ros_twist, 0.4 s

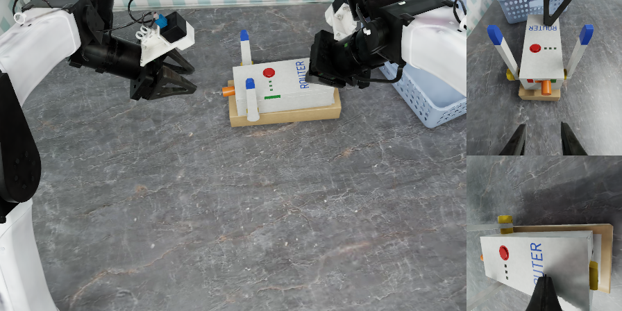R 479 -48 102, 28 51 -81, 4 -85 -52, 0. L 459 165 122, 12 -78 -62, -99 -14 -1, 35. Camera -1 5 713, 47 11 -88, 6 -99 -9

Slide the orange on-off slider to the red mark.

right_twist: {linear: {x: 0.000, y: 0.000, z: 0.001}, angular: {x: -0.01, y: 0.01, z: 0.00}}
right_gripper: {position: 0.000}
left_twist: {linear: {x: -0.001, y: 0.000, z: 0.001}, angular: {x: 0.00, y: 0.00, z: 0.00}}
left_gripper: {position: 0.036}
